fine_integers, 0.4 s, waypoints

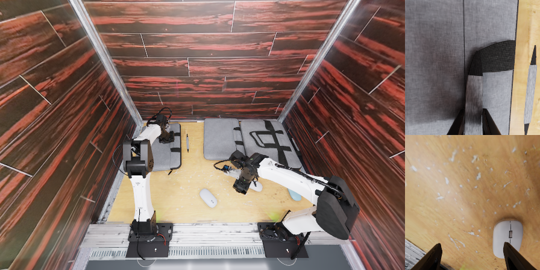R 194 -142 82, -1 0 -100, 84 -55 -1, 75. L 515 280 44, 31 -16 -94, 10 -97 20, 18. Camera -46 59 801, 63 0 -78, -1 -100 -1
19395,-14227,8154,-27586,-14928,128,7526,51461,28047,4392,29143,1880,4564,1847

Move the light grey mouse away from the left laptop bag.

15417,2650,7310,-29258,-11282,-98,7638,51170,27861,4080,29143,1797,4156,0
